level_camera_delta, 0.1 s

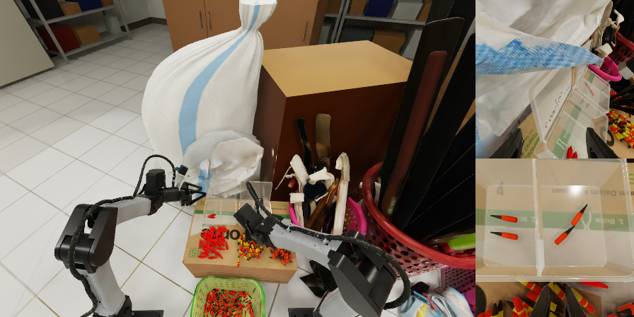R 69 773 376, 5 86 51, 100 -3 -4, 16. L -161 706 507, 91 28 31, 41 -46 -78, 59. Camera 800, -1 71 70, 100 2 0

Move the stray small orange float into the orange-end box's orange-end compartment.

R497505508501499502501 L500500500500500500501
